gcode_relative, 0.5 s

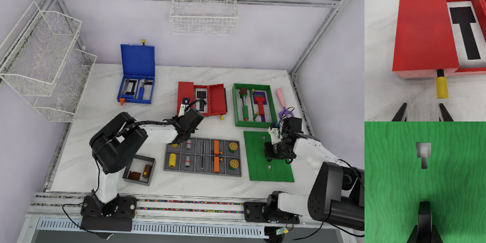R 238 -339 23, 24 0 -97, 0 -100 0, 12. L 379 37 46, 74 -1 -67, -4 -100 -4, 32. Camera -110 45 853, 51 0 -86, 3 -100 2

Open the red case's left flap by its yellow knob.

T1 G91 G1 X0.4 Y0.0 Z0.3 A0.1 B0.1 C0.1 S0.0
T2 G91 G1 X-2.6 Y-2.9 Z-1.4 A0.1 B0.3 C-0.2 S31.7
